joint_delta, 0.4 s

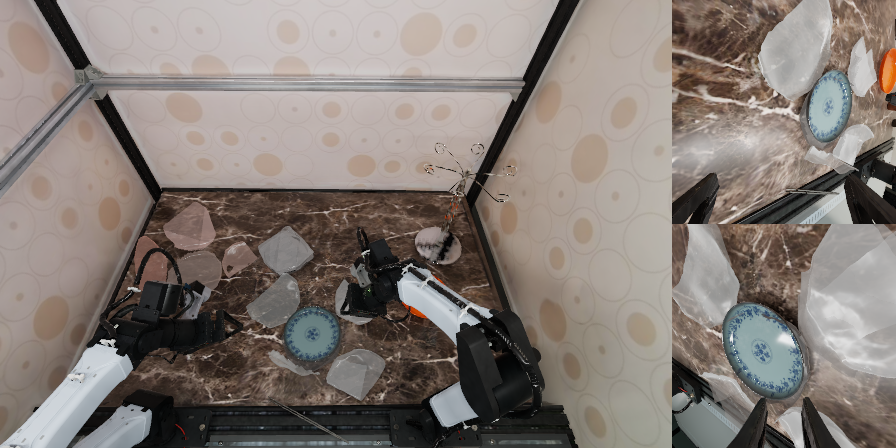R joints 25 86 54 -42 -26 25, 245 -110 94, 3 51 -86, 7 -86 -51, 23. L joints -11 49 32 -45 29 -28, 180 183 116, 30 -56 -78, 6 -80 60, 94. Camera -114 -64 893, 63 -2 -78, 0 -100 2

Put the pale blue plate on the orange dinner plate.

R484519467490486450500 L500500500500500500501
